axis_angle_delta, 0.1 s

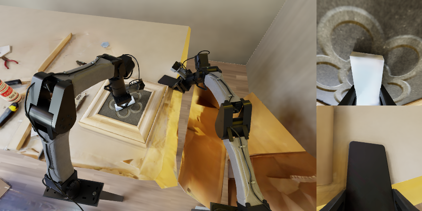R 579 -26 14, 23 68 -70, 94 -34 -1, 70. L 378 212 62, -2 2 -100, -77 -64 1, 34. Camera -2 -16 715, 52 8 -85, 16 -99 0

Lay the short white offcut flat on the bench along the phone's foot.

right position: -0.9 -1.2 3.2; rotation: -0.69 0.30 -0.66 0.5; gripper: 5.5
left position: -0.5 0.8 3.5; rotation: -0.54 -0.70 -0.46 1.0; gripper: 2.1
